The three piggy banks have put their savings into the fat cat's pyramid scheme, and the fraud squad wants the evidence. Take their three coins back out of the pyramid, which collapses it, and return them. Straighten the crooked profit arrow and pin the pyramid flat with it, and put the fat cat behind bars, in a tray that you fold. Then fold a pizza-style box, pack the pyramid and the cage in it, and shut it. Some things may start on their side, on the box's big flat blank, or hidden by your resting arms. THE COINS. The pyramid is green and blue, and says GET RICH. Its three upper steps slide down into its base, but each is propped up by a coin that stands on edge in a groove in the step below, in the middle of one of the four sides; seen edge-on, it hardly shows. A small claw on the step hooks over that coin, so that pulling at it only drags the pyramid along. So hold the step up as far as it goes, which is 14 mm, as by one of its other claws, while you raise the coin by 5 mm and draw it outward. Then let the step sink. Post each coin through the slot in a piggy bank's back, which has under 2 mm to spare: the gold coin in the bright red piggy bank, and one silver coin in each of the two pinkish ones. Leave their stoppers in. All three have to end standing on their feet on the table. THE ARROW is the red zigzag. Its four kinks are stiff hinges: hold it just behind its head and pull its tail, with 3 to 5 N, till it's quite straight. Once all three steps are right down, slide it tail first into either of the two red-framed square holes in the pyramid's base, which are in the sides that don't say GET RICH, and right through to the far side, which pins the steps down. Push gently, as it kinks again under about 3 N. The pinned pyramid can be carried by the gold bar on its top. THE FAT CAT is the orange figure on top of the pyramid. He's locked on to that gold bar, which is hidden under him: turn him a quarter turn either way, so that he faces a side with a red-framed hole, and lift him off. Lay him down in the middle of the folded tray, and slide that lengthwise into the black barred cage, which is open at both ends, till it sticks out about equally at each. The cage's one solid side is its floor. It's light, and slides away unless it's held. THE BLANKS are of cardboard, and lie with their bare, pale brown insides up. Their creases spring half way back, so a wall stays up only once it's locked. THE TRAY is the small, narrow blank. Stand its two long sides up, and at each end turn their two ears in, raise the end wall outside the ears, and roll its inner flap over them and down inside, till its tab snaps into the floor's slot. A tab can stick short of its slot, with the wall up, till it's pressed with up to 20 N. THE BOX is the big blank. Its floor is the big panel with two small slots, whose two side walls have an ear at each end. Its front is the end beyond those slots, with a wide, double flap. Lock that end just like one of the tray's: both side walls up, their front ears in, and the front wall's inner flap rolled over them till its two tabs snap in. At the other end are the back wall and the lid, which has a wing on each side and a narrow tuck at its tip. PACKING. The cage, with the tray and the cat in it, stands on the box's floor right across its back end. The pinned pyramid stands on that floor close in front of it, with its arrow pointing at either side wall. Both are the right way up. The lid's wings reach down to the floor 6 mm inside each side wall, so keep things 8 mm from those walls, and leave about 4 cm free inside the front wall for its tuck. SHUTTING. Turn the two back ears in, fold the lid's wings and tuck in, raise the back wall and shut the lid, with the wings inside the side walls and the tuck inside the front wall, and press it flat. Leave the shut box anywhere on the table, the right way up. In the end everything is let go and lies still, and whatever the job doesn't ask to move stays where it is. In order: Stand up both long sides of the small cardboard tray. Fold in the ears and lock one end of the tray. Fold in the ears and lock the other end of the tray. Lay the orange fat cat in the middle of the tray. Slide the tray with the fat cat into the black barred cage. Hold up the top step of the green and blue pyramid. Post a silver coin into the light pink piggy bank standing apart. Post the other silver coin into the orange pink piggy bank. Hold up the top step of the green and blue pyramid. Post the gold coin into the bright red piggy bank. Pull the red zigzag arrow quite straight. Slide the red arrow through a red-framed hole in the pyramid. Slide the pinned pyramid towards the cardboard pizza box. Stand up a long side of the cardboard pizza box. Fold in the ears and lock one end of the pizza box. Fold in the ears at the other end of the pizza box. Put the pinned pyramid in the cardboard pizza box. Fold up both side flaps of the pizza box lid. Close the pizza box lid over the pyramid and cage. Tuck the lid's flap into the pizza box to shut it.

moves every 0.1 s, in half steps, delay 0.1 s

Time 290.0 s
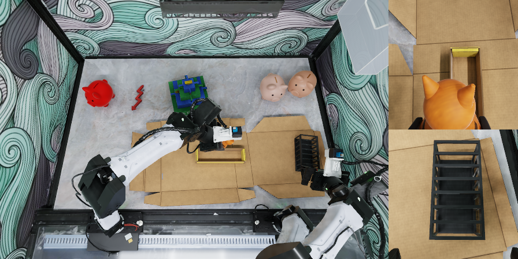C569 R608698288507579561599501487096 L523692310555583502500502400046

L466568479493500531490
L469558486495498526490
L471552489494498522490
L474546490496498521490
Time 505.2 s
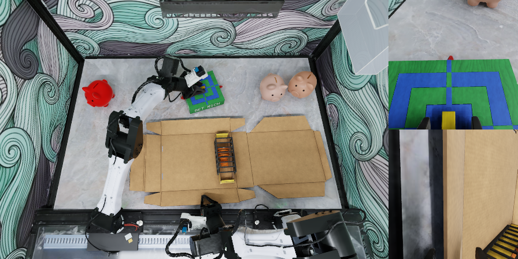C569 R506717264472567569497428569033 L508709381579557524531499405034

R494504495 L501500504
R491504495 L499498506
R494504495 L499498506
R494504495 L499498506
R494504495 L499498506
R494504495 L499498506
R494504495 L499498506
R494504495 L498500504
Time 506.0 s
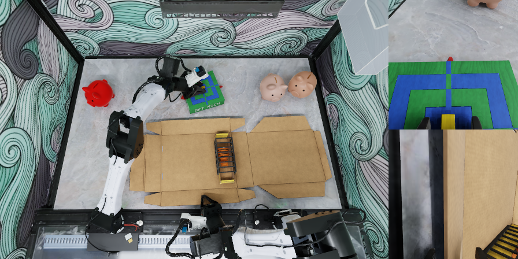C569 R506717264471567569497428569033 L508709381579556525531499405034

R494504495 L498502504
R496504495 L498502504
R496504495
R496502495
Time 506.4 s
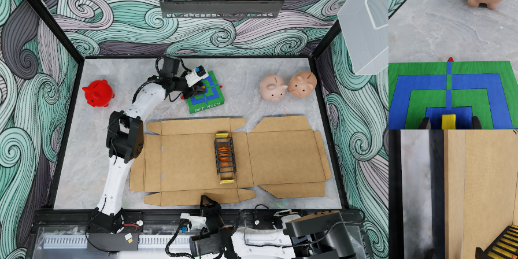C569 R506717264471567569497428569033 L508709381579557525531499405034

R496502495
R496502495
R496502495
R496502495
R498502497
R498502497
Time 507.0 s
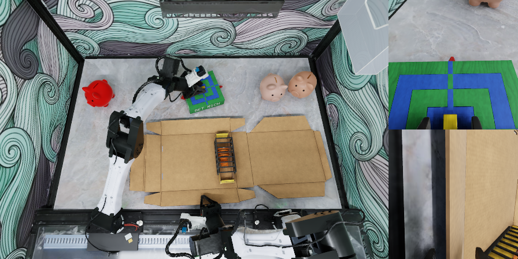C569 R506717264471567568497428569033 L508709381578557525531499405034

hold
hold
L500500500500500500466
L500500500500500500466
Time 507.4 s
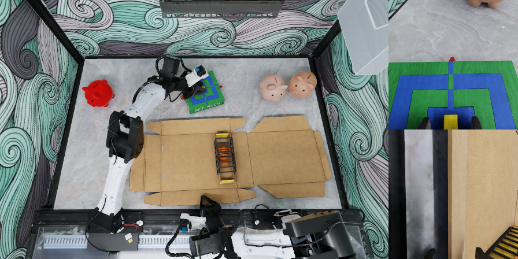C569 R506717264471567568497428570033 L508709382578557525531500405015

L500500500500500500485
L500500500500500500489
L500500500500500500489
L500500500500500500489
R498494501500500500481 L498478494
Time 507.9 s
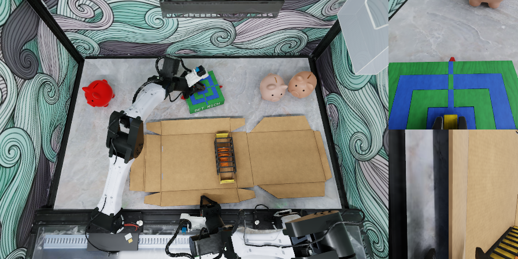C569 R506717264471568568497428570033 L508709382578557525531500405012

R498488501501500502481 L496458488498502501490
R498478504501500502482 L482448476499512498490
R501470507501500502492 L465438464502524496490
R499464511500500503490 L454448447499536496490
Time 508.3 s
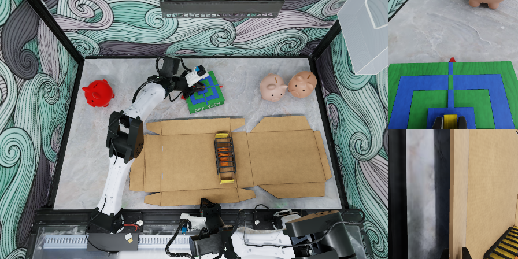C569 R506717264471567568496428569008 L508708381579557524530500405012

R496464511498502504494 L445452436498542494490
R493468513472500504500 L447462435495540494490
R489464519452500504500 L454480434492538493490
R491460525436498502500 L466478443492532493490
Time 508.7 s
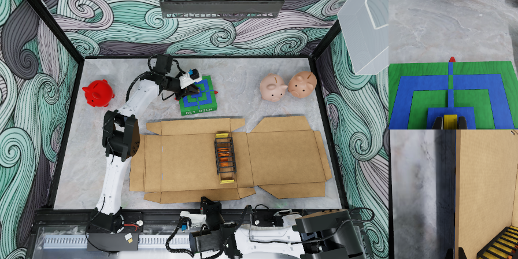C569 R506713267472573562498435576003 L500708376581558511513500401012

R492464516428494503498 L476478450492526493490
R496490505422490495498 L488478459493520491490
R503508498419488490498 L496478465493514491490
R502510493414486491498 L504478476495510494490
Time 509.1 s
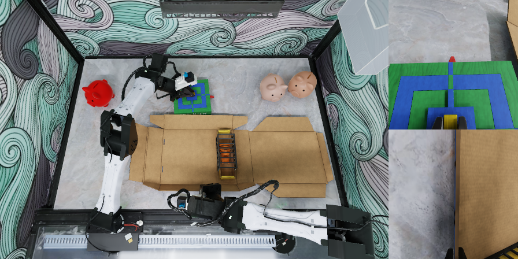C569 R505709274473590534501465594003 L497708373581558505506500400012

R504506492414486494498 L511480484499506496490
R502502483439488500498 L509480485498506494490
R500502474461488502498 L505480486498504494490
R502500470481490502498 L505480486498504494490
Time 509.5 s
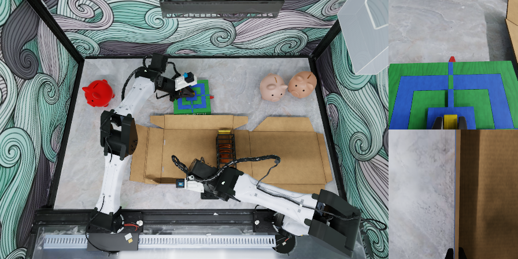C569 R505711277474596505501495600003 L497708373581558505506500400012

R499498473487490503498 L505480486498504494490
R500498477488492501498 L505480486498504494490
R501498479490494500498 L505480486498504494490
R501498482490494500498 L505480486498504494490
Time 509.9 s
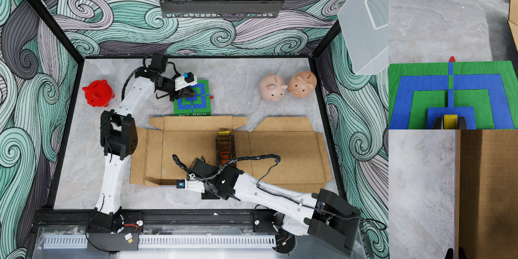C569 R505711276474596503500496600003 L497708373581558505506500400012

R501498482490494500498 L503480488498504494490
R501498482490494500498 L503480488498504494490
R500498480491494502498 L503482488498504494490
R500498480491494502498 L503482488498504494490
R499496483491494502498 L505482486498504494490
R499498483491494502498 L505482486498504494490
R499496483491494502498 L505480486498504494490
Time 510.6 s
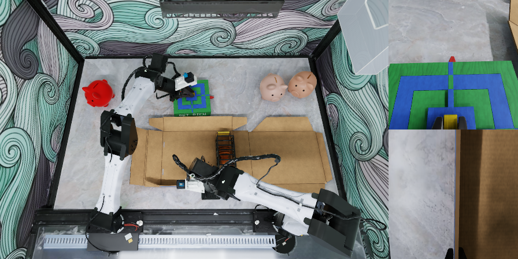C569 R505711276474596503499497600003 L497708373581558505506500400012

R498496484491494502498 L505480486498504494490
R498496484491494502498 L503480488498504494490
R498496484491494502498 L503480488498504494490
R498496484492496503498 L505478486498504494490
R496496485492496503498 L505480486498504494490
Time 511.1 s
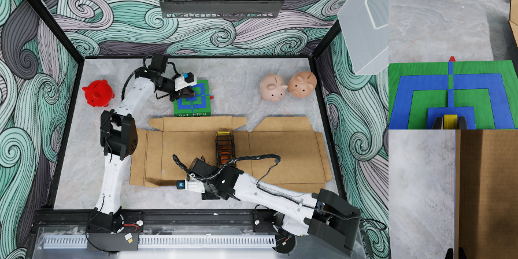C569 R505711276474596502498497600003 L497708373581558505506500400012

R497496487494496502498 L503478488498504494490
R497496487494496502498 L503478488498504494490
R497496487494496502498 L505478486498504494490
R497496487494498502498 L505478486498504494490
R499496488494498502498 L503478488498504494490
R497496490494498502498 L503478488498504494490
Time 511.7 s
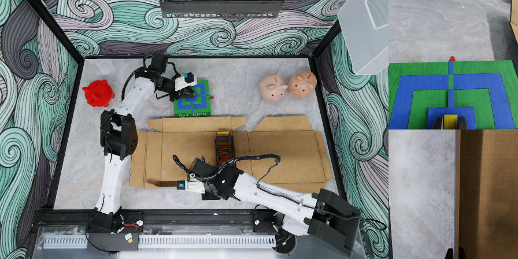C569 R505711275474596501498498600003 L497708373581558505506500400012

R497496490494498502498 L505478486498504494490
R497496492 L503478488498504494490
R497496492 L503478488498504494490
R496496495 L505478486498504494490
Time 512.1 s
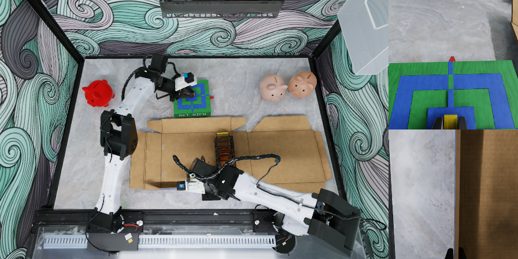C569 R505711275474596500497499600003 L497708373581558505506500400012

R496496495 L505478486498504494490
R496496495 L505478486498504494490
R496496495 L508464478501504494490
R496496495 L511452469504504495490
R496496495 L512442453502504496490
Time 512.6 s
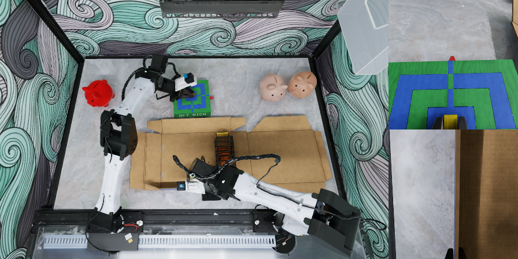C569 R505711274474596500496499600003 L497709372581558505506500400012

R498496497 L513434445502504496490
R496496498 L514442436
R497496500 L515448438504502495490
R498498507 L513456439505500494490
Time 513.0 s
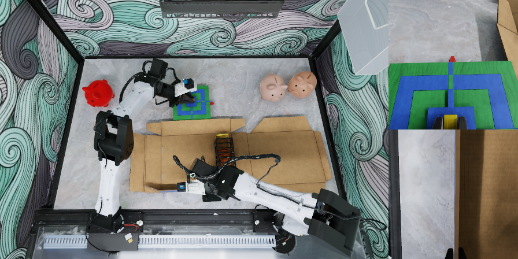C569 R506711272474596494495505600003 L496708364581559504505500400012

R495498516508504501498 L517464441505502494490
R494496525514506502498 L522474440504504492490
R492496532517506502498 L526486439502506493490
R491496537520508502498 L527494443501506494490
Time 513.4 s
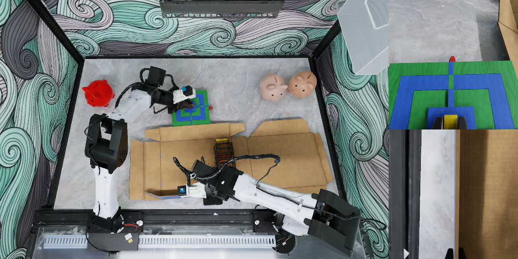C569 R506711268474596488493511599003 L495708358581558509508504400012

R491496540522508503498 L525502445496508495490
R490498543522508503498 L525504450494508495490
R492498545522508503498 L523506454492508496490
R492498539520508502498 L519506462493508498490
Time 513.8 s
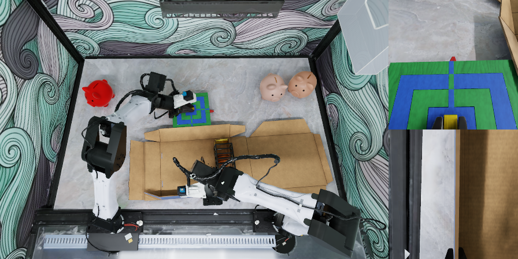C569 R506711268474596489493510599003 L496708355582557510508505400012

R494498538520508502498 L517506464492508499490
R492498539520508502498 L517508464492510499514
R494498538520506502498 L517510464492510499507
R494498538520506502498 L519510465490510497523
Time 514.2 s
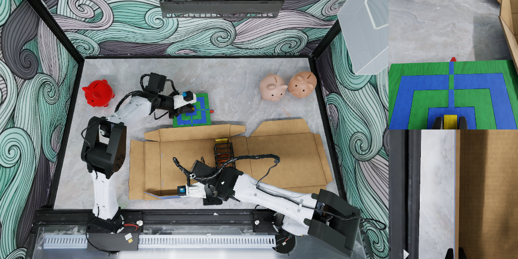C569 R506711268474596489493510599003 L497708354582557509508505400017

R493498536518506501498 L510510474492506499515
R493498536518506501498 L500490480492506499510
R493496536518506501498 L486470488491504502500
R493496536518506501498 L472432497492500503500
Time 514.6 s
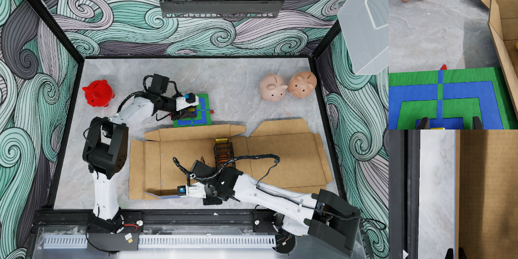C569 R506711269474596489493510599003 L499708352583556505505503400036

R493498536518506501498 L466398501492500503500
R493498536518506501498 L454396496486486508494
R493498536518506501498 L444406493482472516494
R493498536518506501498 L437436481473454524487
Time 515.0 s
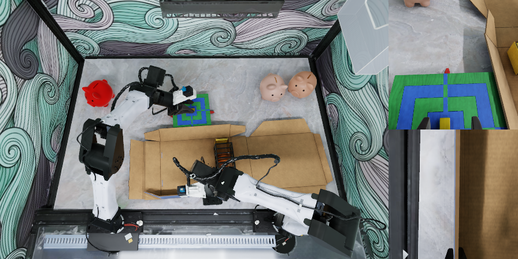C569 R506711269474596489493509599003 L495695352582557505508498400030

R493496536518506501498 L433464479465440533490
R493496533517506502498 L426492477458430540485
R495496529514506502498 L420506479453422544490
R495496526512506503498 L414514478453418547489
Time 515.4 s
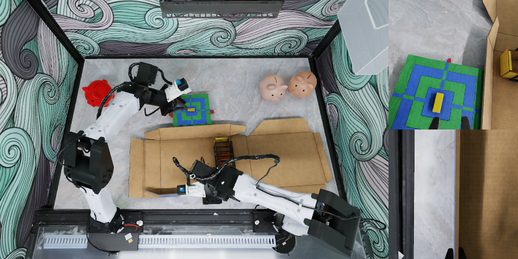C569 R506711270474596491494507600003 L487689349570569516535486407012

R495496526512506503498 L412516475453416547494
R495496526512506503498 L407520471454416548493
R495496526512506503498 L404524468454416548500
R495496526512506503498 L402528465455416550500
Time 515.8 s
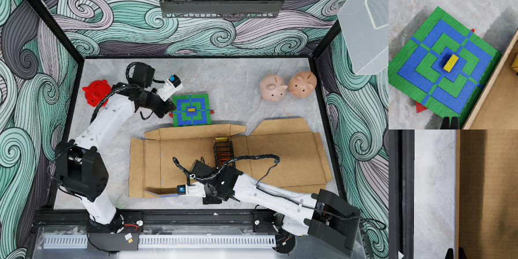C569 R506711270474596492494507600003 L476691346548585520569477431000

R496498524511504501498 L399526465457418549500
R498498520508504501498 L397522466460418549500
R500498513506502501498 L397520469463418549500
R500498510 L402522472466426547500
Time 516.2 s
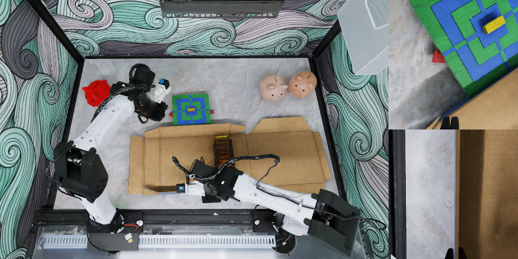C569 R505711272473596495495503600003 L465695340524596514592482465000

R500498510 L411528473466434544500
R502498509 L424530478471448538500
R502498509 L434526480476458531500
R502498509 L446516486484472525500
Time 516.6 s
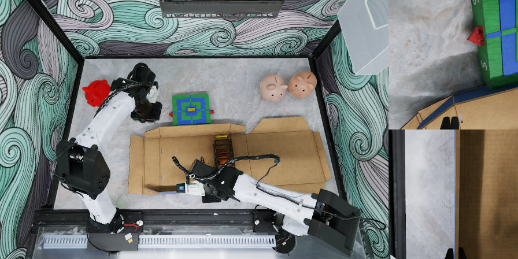C569 R505711272473596495495503600003 L458698338509599505599491491000

R502498509 L458508492490482520500
R500498510 L466506496492488516500
R502498509 L470508498494492515500
R501498507 L470508498495494514500
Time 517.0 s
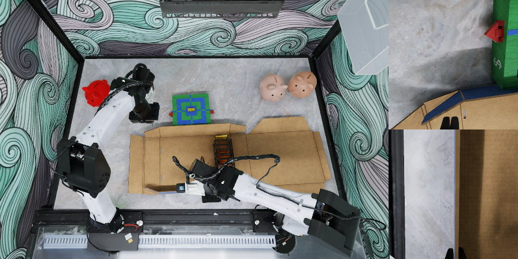C569 R505711272473596496495503600003 L456698337506600503600494497000

R501498504 L472508499495494514500
R501498504 L472508499495494514500
R501498504 L473508498495496514500
L473508498495496514500
L473508498495496514500
L473508498495496514500
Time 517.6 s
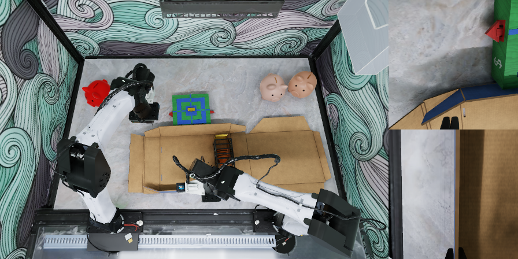C569 R505711273473596496495502600003 L456698337506600503600494497000

L473508498495496514500
L473508498495496514500
L476506498497496512500
L482504499497496510500
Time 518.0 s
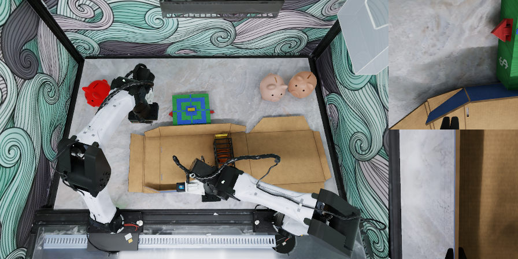C569 R505711273473596497495502600003 L454698337503600501600498498000

L490500500
L494500499
hold
hold
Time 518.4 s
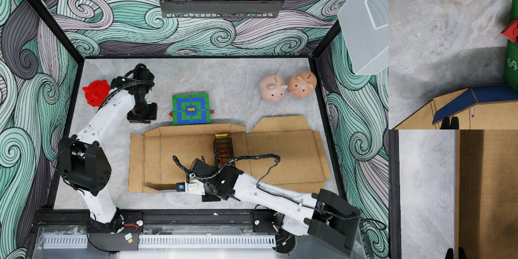C569 R505711273473596497495502600003 L453698337501600501600499499000

hold
R499496506
R497492512
R495494514
R500500513
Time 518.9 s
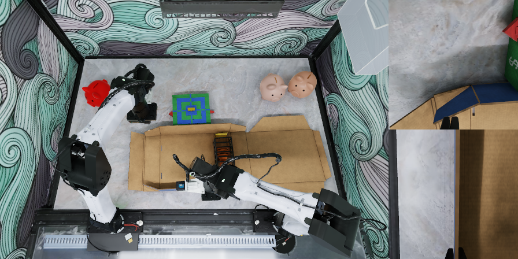C569 R504709275472596498496501600003 L453698336500600501600500499000

R503508510
R505510509
R505512506496498495498
R502512503495498494498
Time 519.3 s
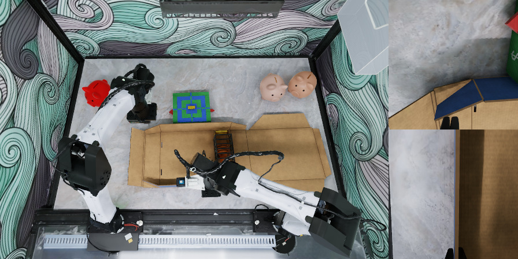C569 R505709278472596499497500600003 L453698336500600501600500499000

R502514499495498496498
R500518497
R504518495
R502518493
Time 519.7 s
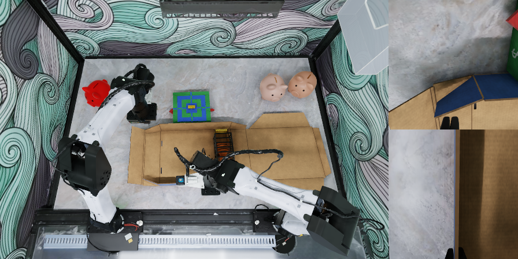C569 R504709278472596499497500600003 L453699336500600501600500499000

R502518493
R502518493
R502516493
R502516493
R502516493
R501516492
R502516493
R502514493
R501512492
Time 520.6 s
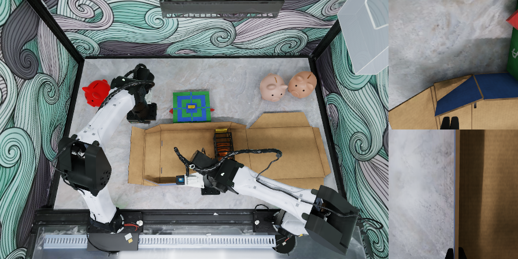C569 R504709279472596499497500600003 L453699336500600501600500499000

R501512492
R501512492
R501512492
R501512492
R501510492
R501508492
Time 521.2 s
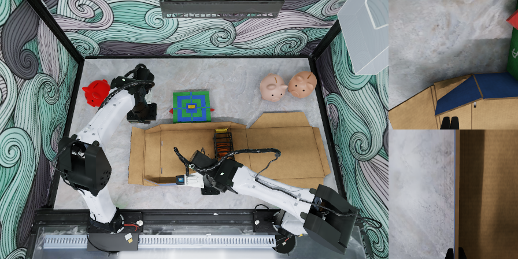C569 R504710279473596499497501600003 L453699336500600501600500500000

R501506492
R504504492
R504504492
R503504490
R503504490
R503504490
R501504492
R502504493
R501502494 L499518508502502499500
R499500498498498501498 L498538514504504499500
R500500500 L495566519504504499500
R500500503 L491588517
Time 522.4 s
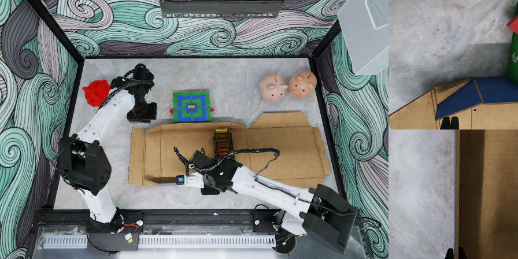C569 R504710279473596498497501600003 L452701338500600502600500500000

L499566496504504499500
L510532474510504497500
R500500500 L520504454512504496500
R502504499 L527482446514504495500
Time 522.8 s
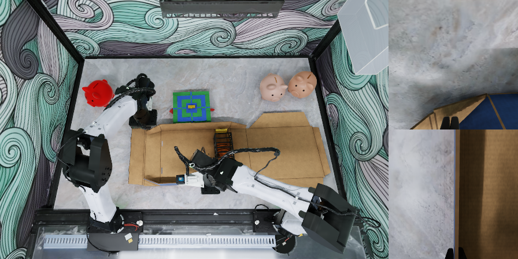C569 R505710279473596498497501600003 L451712335499600499600501500000

L537472453514504495500
L539478459511502494500
L532488470508500497500
L524494476505498496500
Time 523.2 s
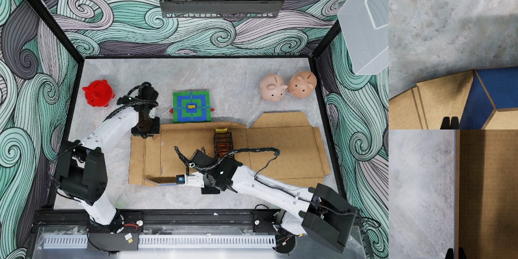C569 R505711279473596498497501600003 L455710327501600503600499498000

L507466477503500498500
L493436475
L485416445499502498500
L483408419499500498500
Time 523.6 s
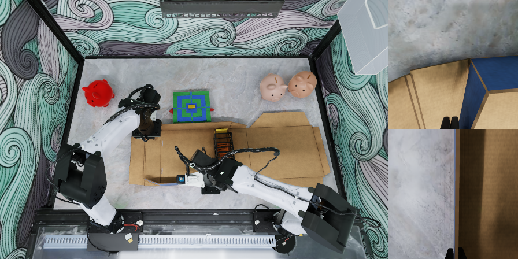C569 R505711279473596498496501600003 L455706324500600502600500499000

L492432392502502496500
L499466372504500495500
L498496342494502499500
L498506334491500502500
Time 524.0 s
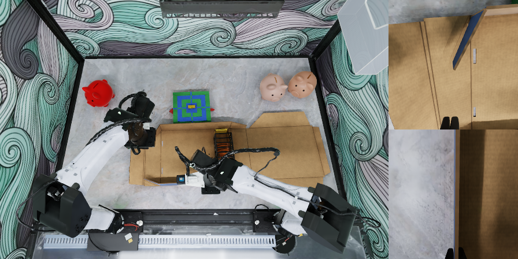C569 R505711279473596498496501600003 L454698310501600505600499498000

L495504341493498501500
L495504344494496499500
L494508355496494498500
L494514362494492499500
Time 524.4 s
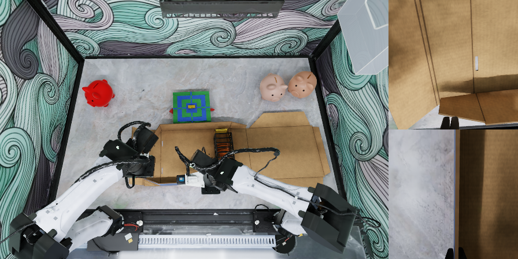C569 R505711279473596498496501600003 L454698283501600503600499495000

L496546410493490501500
L497576454494488502500
L497580502496488501500
L505568532500494497500
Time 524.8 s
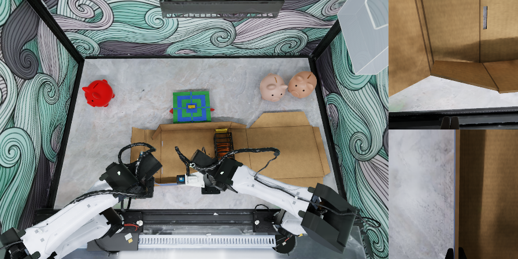C569 R505711279473596498496501600003 L453705272498600499600502497000

L518534565507498492500
L523514581508502491500
L528502572507506492500
L536494566509508493500
